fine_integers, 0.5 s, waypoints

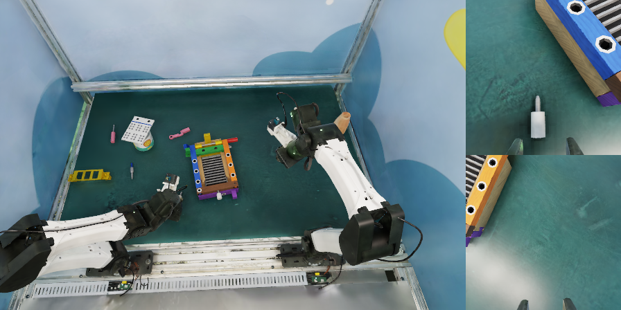R 272 -223 188, 35 24 -91, 57 -82 0, 24. L 198 137 52, 66 -23 -71, -32 -95 2, 31. Camera -196 -40 946, 54 -3 -84, -5 -100 0
27234,-22308,18848,-28110,-8854,-6285,2387,19809,13732,5223,27498,-4401,11263,3120

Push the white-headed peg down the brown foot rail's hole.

27193,-22293,18869,-28106,-8799,-6278,2313,21136,13897,2486,27630,-4164,11472,3154
